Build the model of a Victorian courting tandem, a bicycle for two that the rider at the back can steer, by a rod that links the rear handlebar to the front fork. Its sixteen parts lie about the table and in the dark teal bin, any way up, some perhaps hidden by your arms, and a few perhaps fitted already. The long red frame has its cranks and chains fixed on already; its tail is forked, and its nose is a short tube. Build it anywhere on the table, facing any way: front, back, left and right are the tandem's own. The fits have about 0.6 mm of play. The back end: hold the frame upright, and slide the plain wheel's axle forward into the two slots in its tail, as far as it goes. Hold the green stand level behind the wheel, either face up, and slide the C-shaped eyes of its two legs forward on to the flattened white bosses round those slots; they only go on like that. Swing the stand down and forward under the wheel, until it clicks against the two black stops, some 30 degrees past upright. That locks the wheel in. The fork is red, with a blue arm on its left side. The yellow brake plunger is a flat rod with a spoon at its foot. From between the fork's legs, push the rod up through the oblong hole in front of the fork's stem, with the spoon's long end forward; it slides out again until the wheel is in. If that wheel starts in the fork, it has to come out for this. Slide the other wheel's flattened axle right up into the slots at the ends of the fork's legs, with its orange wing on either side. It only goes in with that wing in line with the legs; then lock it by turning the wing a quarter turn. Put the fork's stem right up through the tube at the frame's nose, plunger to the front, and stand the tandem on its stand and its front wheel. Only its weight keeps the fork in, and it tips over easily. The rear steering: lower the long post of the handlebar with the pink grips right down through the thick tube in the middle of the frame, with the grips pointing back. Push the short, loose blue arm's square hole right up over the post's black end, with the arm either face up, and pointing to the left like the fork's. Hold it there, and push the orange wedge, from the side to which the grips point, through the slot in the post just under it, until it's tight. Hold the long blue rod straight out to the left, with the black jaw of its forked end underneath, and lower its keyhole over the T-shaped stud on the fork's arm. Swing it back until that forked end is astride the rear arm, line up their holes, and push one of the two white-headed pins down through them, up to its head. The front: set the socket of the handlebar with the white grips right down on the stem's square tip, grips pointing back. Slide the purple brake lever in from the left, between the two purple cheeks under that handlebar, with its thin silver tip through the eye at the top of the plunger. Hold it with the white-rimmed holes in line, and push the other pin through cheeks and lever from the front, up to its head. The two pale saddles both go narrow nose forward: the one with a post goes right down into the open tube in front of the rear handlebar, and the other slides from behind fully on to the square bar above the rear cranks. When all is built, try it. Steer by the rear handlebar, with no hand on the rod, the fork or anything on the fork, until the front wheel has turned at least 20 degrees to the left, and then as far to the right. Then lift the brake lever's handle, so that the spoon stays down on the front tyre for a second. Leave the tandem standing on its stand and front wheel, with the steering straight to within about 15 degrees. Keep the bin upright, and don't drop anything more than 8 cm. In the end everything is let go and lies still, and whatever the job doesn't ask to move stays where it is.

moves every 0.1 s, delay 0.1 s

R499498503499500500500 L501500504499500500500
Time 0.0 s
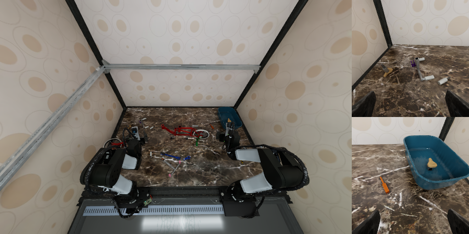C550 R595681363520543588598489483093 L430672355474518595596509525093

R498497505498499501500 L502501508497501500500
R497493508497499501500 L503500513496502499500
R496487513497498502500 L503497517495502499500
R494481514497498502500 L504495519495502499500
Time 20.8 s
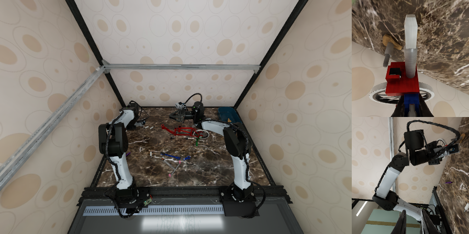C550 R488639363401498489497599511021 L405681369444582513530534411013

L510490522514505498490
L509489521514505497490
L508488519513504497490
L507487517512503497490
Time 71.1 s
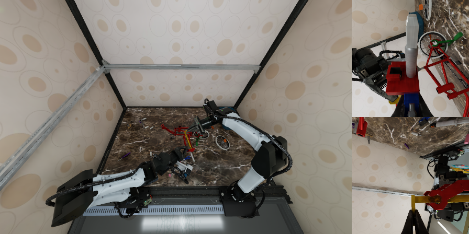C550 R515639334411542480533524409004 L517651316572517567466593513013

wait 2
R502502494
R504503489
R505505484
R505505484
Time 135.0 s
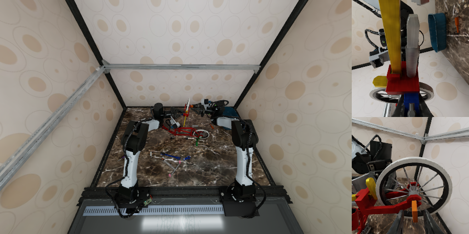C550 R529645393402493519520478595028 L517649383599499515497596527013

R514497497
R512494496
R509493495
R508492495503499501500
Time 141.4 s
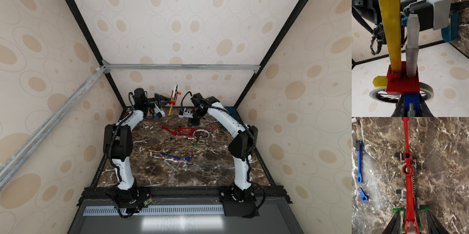C550 R522659362462592509518497598037 L493619382599498515498596528013

R496518497496497498500
R496518496496497498500
R497518496495497497500
R497517496496498497500
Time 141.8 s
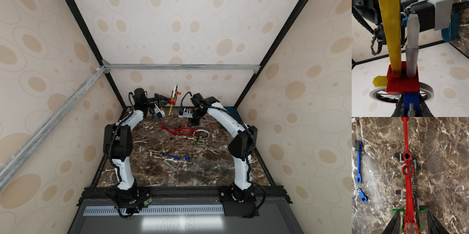C550 R522659362462592509517497598037 L493619382599498515498596528013

R498512496497498498500
R500503497
R501499498
R502498498
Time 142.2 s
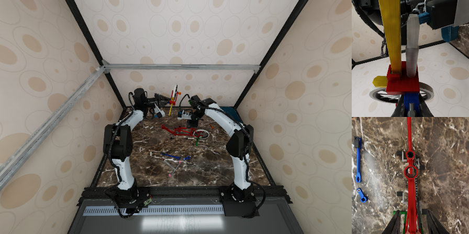C550 R521664362464593506515500599037 L493619382599498515498596528013

R501498498
R501498498
R501498499
R501498499
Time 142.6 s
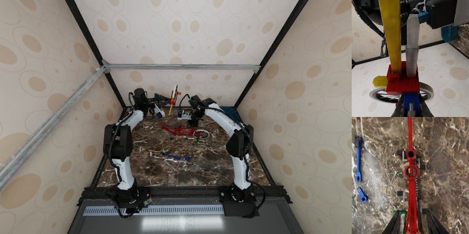C550 R521664361465593505515501599037 L493620382599498515498596528013

R501498500
R501498500
R500497500
R500497500
R500497500
R500497500
R498503501
R495508502
R493512502
R491511504
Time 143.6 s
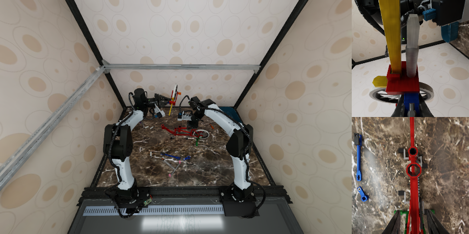C550 R521666360465594504515502599037 L493620382599498515498596528013

R491509504
R491507505
R492507505
R493507505
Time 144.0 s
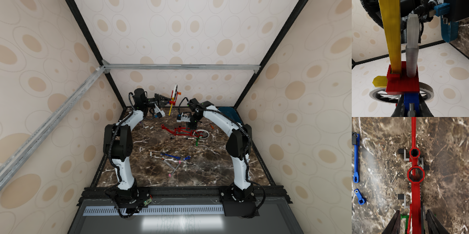C550 R520669360465593504514501599037 L493620382599498515498596528013

R493509505
R493510504
R493510504
R494509504
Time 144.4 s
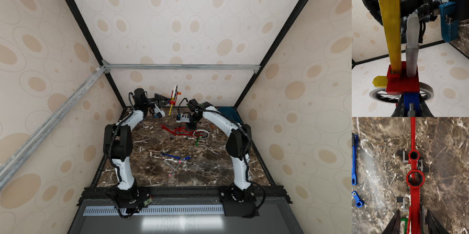C550 R519671361464593505514500599037 L493620382599498515498596528013

R495507504
R496507504
R497507503
R497507503
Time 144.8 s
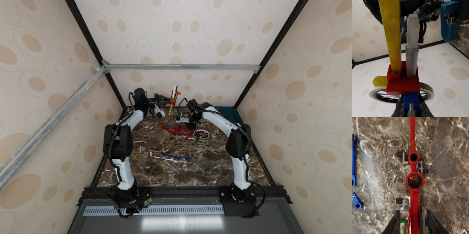C550 R518671361464593506514500599037 L493620382599498515498596528013

R497507502
R498507501
R499507501
R500506501
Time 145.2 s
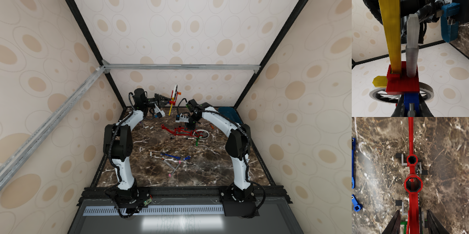C550 R517672362464593506515499599037 L493620382599498515498596528013

R501504500
hold
hold
hold
R501501500499499500463
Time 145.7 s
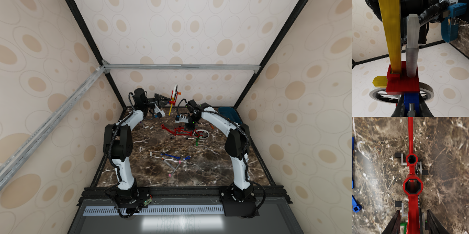C550 R517672362464593506515500599037 L493620382599498515498596528013

R501501500499499500463
R501503498498500500482
R500504498498499500488
R500504498498499500488
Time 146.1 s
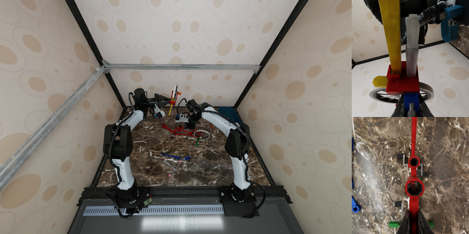C550 R517672362464593507516499599012 L493620382599498515498596528013

R500504498498499500488
R500498498
R500493497
R500487497
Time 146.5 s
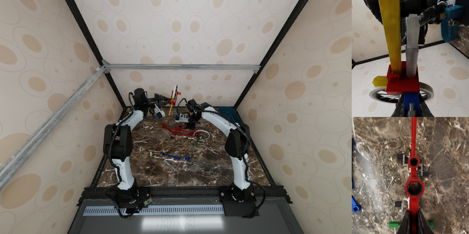C550 R517672362464593506516499599012 L493620382599498515498596528013

R500481497
R500475498
R500469498
R500470498
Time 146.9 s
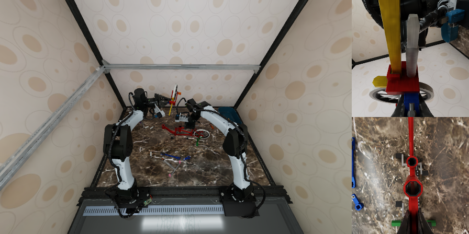C550 R517671362466594503516502599012 L493620382599498515498596528013

R499471499503499503490
R498472501505499504490
R497472503506499504490
R497472503506499504490
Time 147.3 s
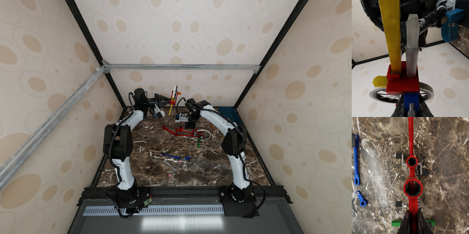C550 R518671361468595500516505599012 L493620382599498515498596528013

R497473503506499504490
R497474504506499504490
R497477504506499504490
R497481503505499504490
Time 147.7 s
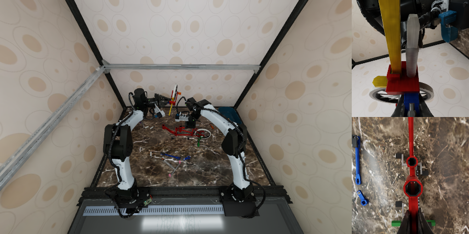C550 R518669361467594501515504599012 L493620382599498515498596528013

R498484501504500503490
R498486501503500503490
R498489501503500503490
R499493501
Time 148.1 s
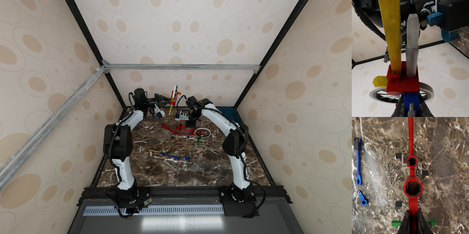C550 R518665361466594504515501599012 L493620382599498515498596528013

R498498501
R498503501
R499505501
R499505501
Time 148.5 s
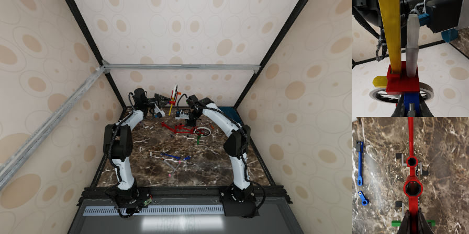C550 R517663362464593506515500599012 L493620382599498515498596528013

R500506500
R500506499
R500506499
R501504499
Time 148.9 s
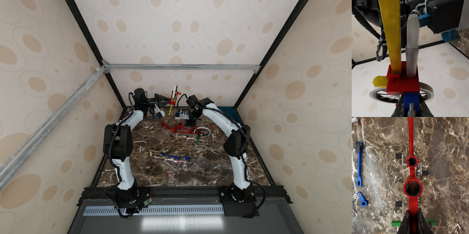C550 R517663362463593506515500599012 L493620382599498515498596528013

R500503500
R500503500
R507498500499500501490 L502500502498498499490
R514494501499500502490 L504501503495497499490
R524487501499500505490 L506501504491495498490
R532479502500500507490 L507500505488492497490
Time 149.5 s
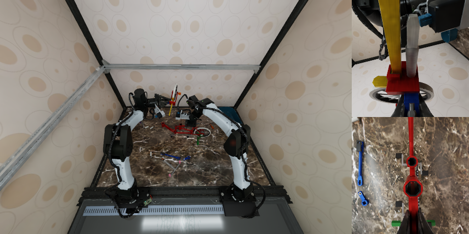C550 R519665362462593503515502599012 L493621383599498517498597525013

R538469500502500509490 L509500506485490496490
R538463497503499511490 L512498505483489495490
R524471494502498509490 L510494503488492496490
R519475491501497509490 L509494504486490494490
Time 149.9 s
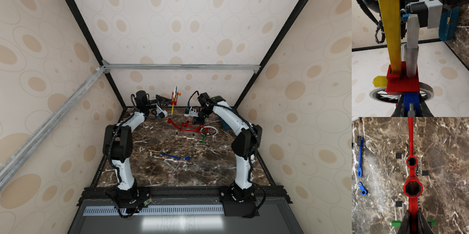C550 R531658364456590507518502598012 L495623384597499525498599512013

R518480490500497508490 L508495506484488493490
R518483487500497509490 L509498506481486492490
R520480488501498509490 L509496506481485491490
R513483492501498507490 L508495506481485490490
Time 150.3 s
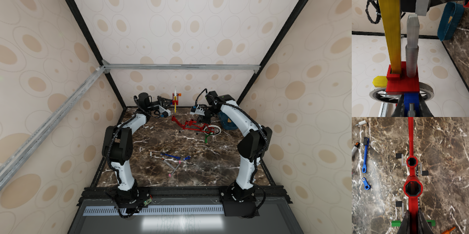C550 R539653362450586507518502598012 L497626385593500538504600491013

R504486495501497505490 L505494506481484489490
R496492495500497504490 L503495506481483488490
R494494494499497504490 L503495505481483487490
R495494495499498503490 L502495504482483487490
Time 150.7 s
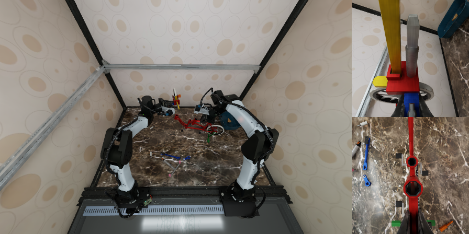C550 R542651362449585509518501598012 L498628387586502550513596473013

R495494495499498503490 L500493504484483486490
R496494496 L498494503484483485490
R497495497 L497494502485483485490
R497495499 L496493501486482484490
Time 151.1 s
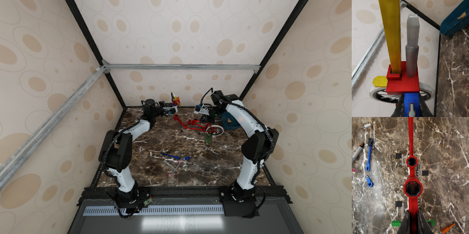C550 R541651361447584506516503599012 L499633387576507565530584456013

R498495500 L495492500487482483490
R499496501 L493491499488482482490
R499498501 L492491499489482482490
L491490498490481481490
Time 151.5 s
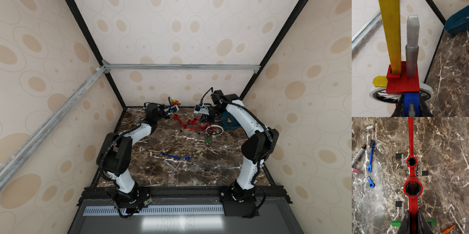C550 R541650361446584507516502599012 L497637386565512575548570448013

L490489497491481481490
L489489495493480480490
L488489495494480480490
L486490494495480479490
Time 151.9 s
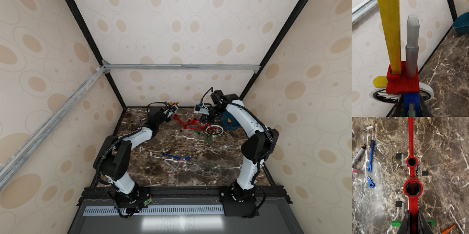C550 R541650361446584507516502599012 L494641384553516584564557449013

L485488493496479479490
L484488492497479478490
L484487491498478478490
L484495489498478479490
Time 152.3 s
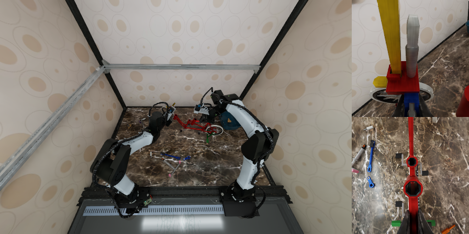C550 R541650361446584507516502599012 L490647380537521590581540457013

L484503487497477480490
L488512487497480484490
L491516487498482488490
L493516488499484491490
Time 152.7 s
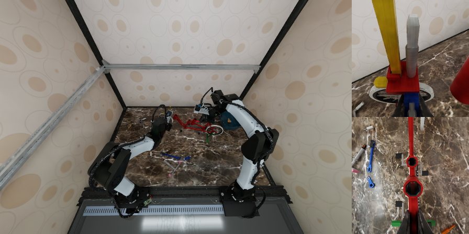C550 R541650361446584507516502599012 L486657373521529593593525472013

L495518489499486494490
L497517491500488496490
L498517493500490497490
L499511497501492498490
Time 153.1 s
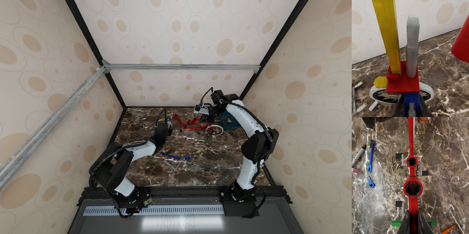C550 R541650361446584507516502599012 L485664368512534593595522479013

L499511500502494498490
L500511502503495498490
L501513501503496499490
L503511501503497499490
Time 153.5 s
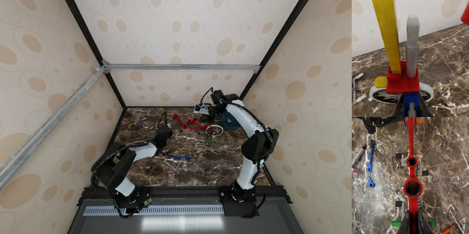C550 R541650361446584507516502599012 L483670366507537593596523483013

L504505502504497498490
L504501504505497497490
L503502505505498497490
L503504505505498497490
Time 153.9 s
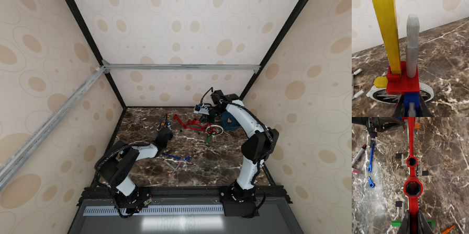C550 R541650361446584507516502599012 L484672366507538592596523484013

L503506505505498498490
L503503505505498498490
L503499505505498498490
L503499504504499498490
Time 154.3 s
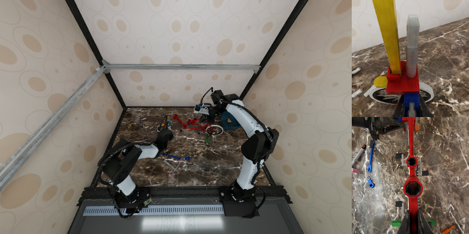C550 R541649361446584507516502599012 L484674366506537593596522484013

L503499503504499498490
L503500503503499499490
L503499503503499499490
L503499503503499499490
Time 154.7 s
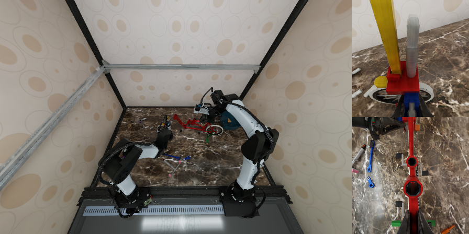C550 R541649361446584507516502599012 L484674366506536593596522485013

L503499502
L502499502
hold
hold
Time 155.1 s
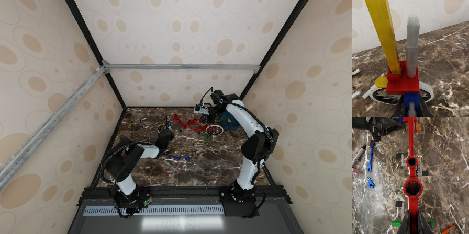C550 R541649361446584507516502599012 L484674367506534594597522486013

hold
R498501500
R495501500
R493502500
R492503501
R492504502
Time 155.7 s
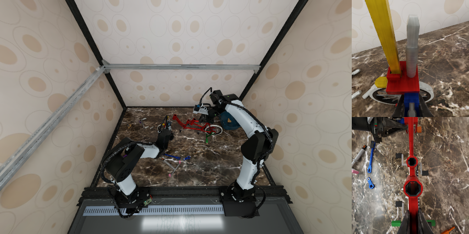C550 R538649361446584507514501599012 L484674367506534594597522486013

R493505502
R493506503
R492507503
R492507504
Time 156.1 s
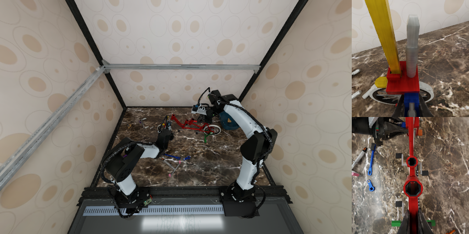C550 R536649361445583507514501599012 L484674367506534594597522486013

R492507505
R494507505
R494508506
R493511506498502498490
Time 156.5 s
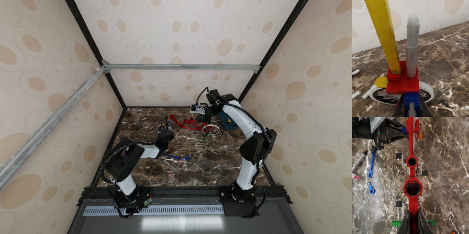C550 R534648360445583508514500599012 L484674367506534594597522486013

R495512506498502498490
R496513506497501498490
R499514506497501498490
R500515507497502498490
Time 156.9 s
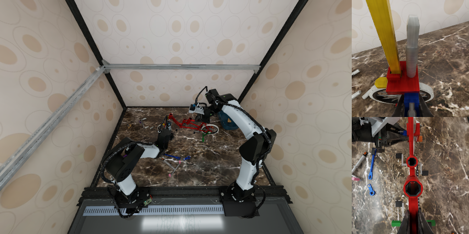C550 R532647360445583509514498599012 L484674367506534594597522486013

R501518505496502498490
R501518505496501498490
R500517504496501498490
R501514503497501498490
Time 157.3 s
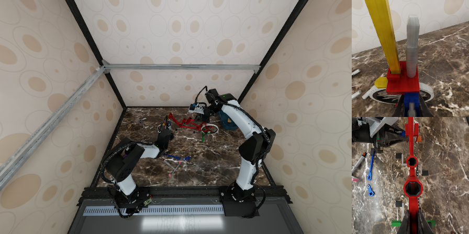C550 R532647361445583509515499599012 L484674367506534594597522486013

R503513501496501497490
R504512500497501497490
R505511500497501496490
R505510499497501496490
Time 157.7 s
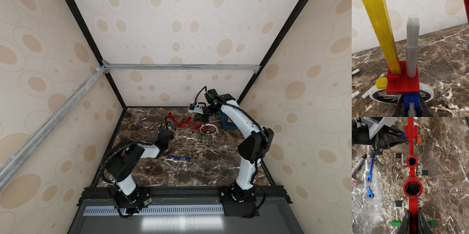C550 R531648362443582508514500599012 L484674367505533594597521487013

R505509499498501496490
R505507499498501497490
R504504498499501497490
R504504498
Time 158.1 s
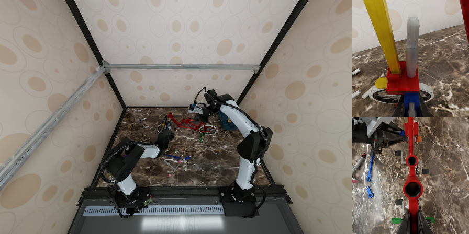C550 R531649362444583508515501599012 L484674367505533594597521487013

R503503498
R502502498
R502502499
R501501499
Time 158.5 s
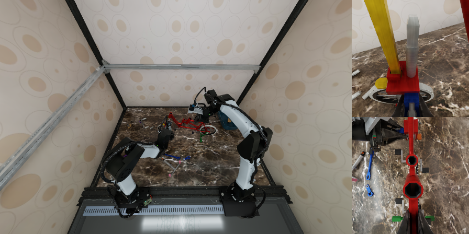C550 R532650362446584508515501599012 L485674367506534594596522486013

hold
hold
hold
hold
